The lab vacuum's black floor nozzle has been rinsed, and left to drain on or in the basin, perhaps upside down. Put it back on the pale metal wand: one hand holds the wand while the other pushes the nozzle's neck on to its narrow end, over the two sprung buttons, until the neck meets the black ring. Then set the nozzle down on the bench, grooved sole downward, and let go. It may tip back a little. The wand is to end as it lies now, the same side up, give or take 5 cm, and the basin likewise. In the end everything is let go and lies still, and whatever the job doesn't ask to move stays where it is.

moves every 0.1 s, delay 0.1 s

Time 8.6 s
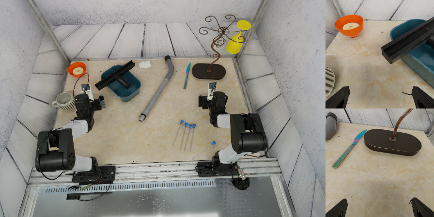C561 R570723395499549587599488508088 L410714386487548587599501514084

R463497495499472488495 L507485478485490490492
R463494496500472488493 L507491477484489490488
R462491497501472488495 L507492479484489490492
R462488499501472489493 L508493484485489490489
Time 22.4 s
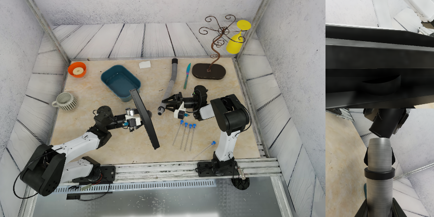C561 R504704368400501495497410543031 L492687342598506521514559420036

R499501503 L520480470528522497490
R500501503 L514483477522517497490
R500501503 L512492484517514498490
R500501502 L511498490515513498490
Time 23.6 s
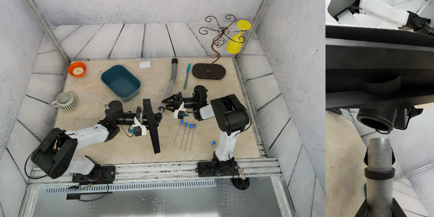C561 R504704367400501495497410543031 L501688337600507497493580440036

L500490498504503496490
L500489498504503495490
L499489497504503496490
L499490497504503496490
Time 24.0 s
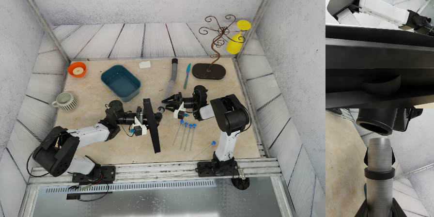C561 R504704368400501495497410543031 L502688338600506496493580441036

L499492498503503497490
L500493499502502497490
L500496500
hold
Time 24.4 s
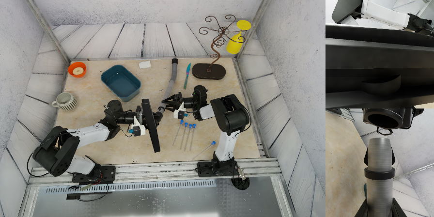C561 R504704368400501495497410543031 L501686337600503494494583444036

hold
L500502501
L500502501
L500502501
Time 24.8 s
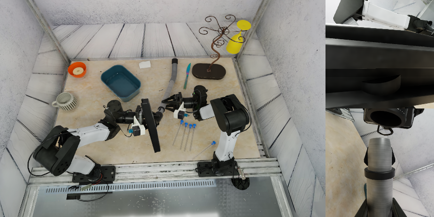C561 R504704368400501495497410543031 L501685337600502493494583444036

L500502501
L500502501
L500502501
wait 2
L501503502
L502504504
L503505506
L503503507
L503499507
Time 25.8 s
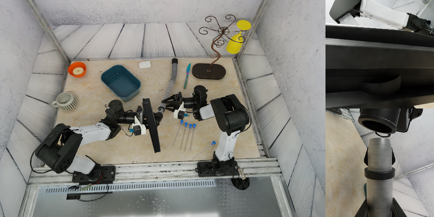C561 R504704368400501495497410543031 L502688338600504494493581441036

L502497506503500498490
L502497504503500498490
L501497503503500499490
L501499501
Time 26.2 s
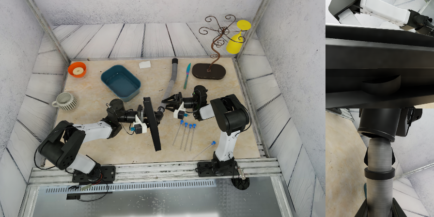C561 R504704368400501495497410543031 L502689340600504494493581442036

L500500500
L500502500
L500503499
L500504499
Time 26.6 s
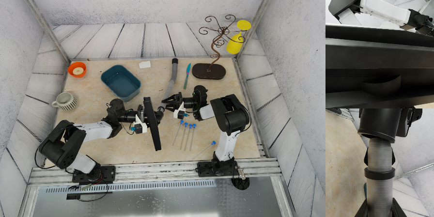C561 R504704368400501495497410543031 L503689340600504494494581442036

L500505498
L500505500
L500505502
L501505504
